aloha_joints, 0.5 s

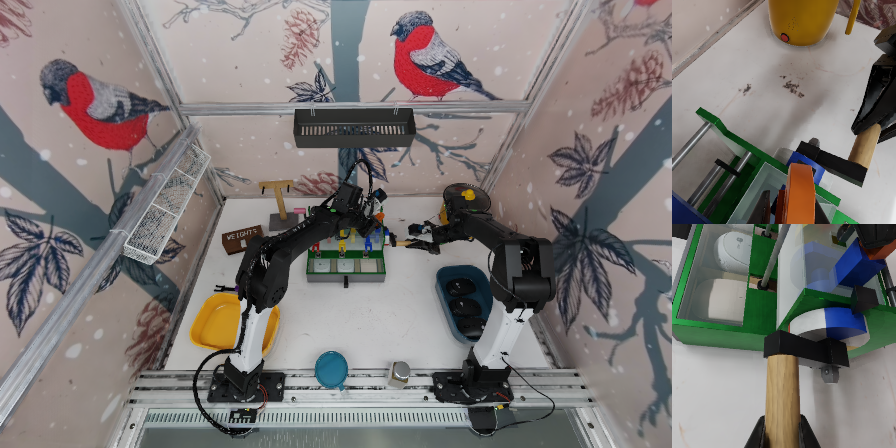R joints -1 109 79 -44 -47 -91, 403 -188 108, 20 73 -65, 96 0 29, 18. L joints -35 121 102 -21 22 15, 445 -75 167, 37 -71 -60, -87 -48 4, 22. Camera -150 55 848, 66 1 -75, 0 -100 -1
[-0.609, 2.111, 1.787, -0.374, 0.386, 0.270, 0.23, -0.021, 1.901, 1.382, -0.765, -0.819, -1.594, 0.20]

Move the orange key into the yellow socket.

[-0.613, 2.112, 1.793, -0.338, 0.379, 0.277, 0.23, -0.026, 1.875, 1.372, -0.723, -0.830, -1.598, 0.05]
